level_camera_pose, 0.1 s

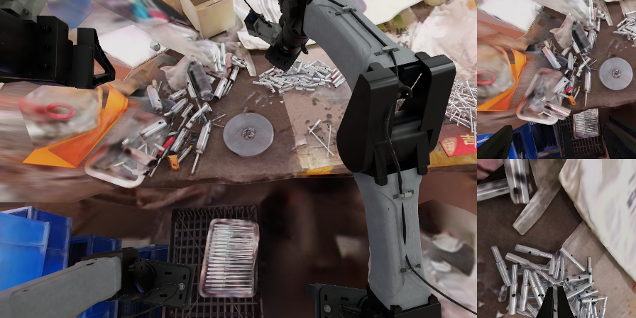R 81 470 502, -11 88 46, 59 -31 75, 6. L -244 244 255, 6 88 47, 99 1 -13, 92. Camera 545, -5 91 41, 100 6 0
R520618375489588546559469575006 L439561314506588547599501487092

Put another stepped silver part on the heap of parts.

R519625376490590542548467581000
